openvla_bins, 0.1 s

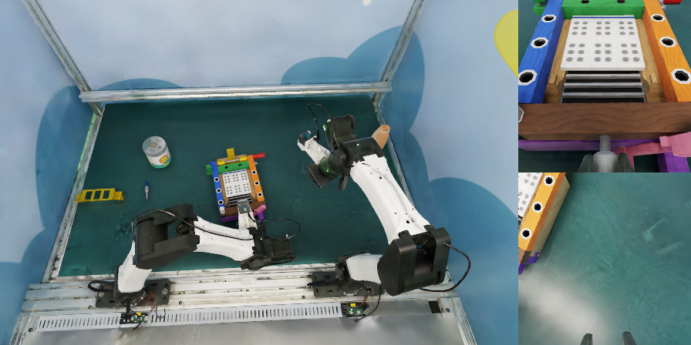R 160 5 894, -26 20 94, 80 -51 33, 18. L -44 145 968, -18 -46 87, 98 -19 11, 16. Camera 946, 0 -54 -84

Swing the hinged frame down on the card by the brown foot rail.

125 129 131 129 123 123 49 127 126 127 130 128 128 98
